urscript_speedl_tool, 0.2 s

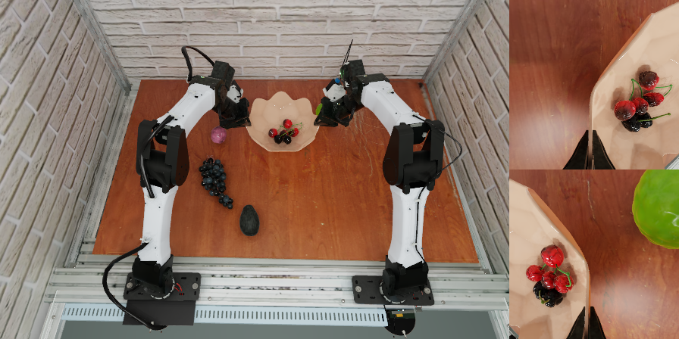R 184 768 621, -51 84 19, 85 53 -2, 2. L -39 770 624, 50 84 18, 86 -51 -1, 2. Camera 862, -2 86 50, 100 2 0

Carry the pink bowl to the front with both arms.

speedl(in_tool([-0.119, 0.036, -0.036, 0.00, 0.00, 0.00]), a=5) # right
rq_move(255) # right
speedl(in_tool([-0.122, 0.020, -0.002, 0.00, -0.01, 0.00]), a=5) # left
rq_move(255) # left
